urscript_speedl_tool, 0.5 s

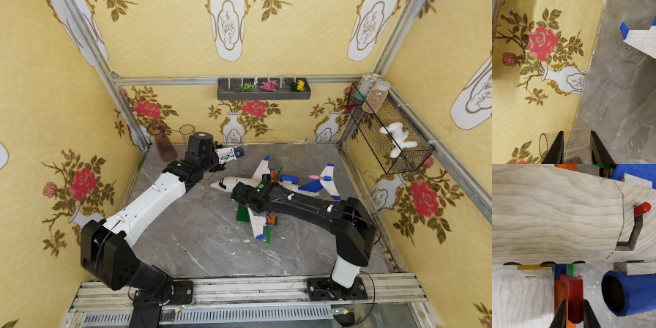R 98 707 375, 31 84 45, 95 -28 -13, 16. L -88 553 526, 34 47 81, 25 79 -56, 24. Camera 849, 0 77 64, 100 0 0

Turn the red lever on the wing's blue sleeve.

speedl(in_tool([-0.001, -0.001, 0.003, -0.01, 0.00, 0.00]), a=5) # right
rq_move(213) # right
speedl(in_tool([0.000, 0.000, 0.000, 0.00, 0.00, 0.00]), a=5) # left
rq_move(188) # left
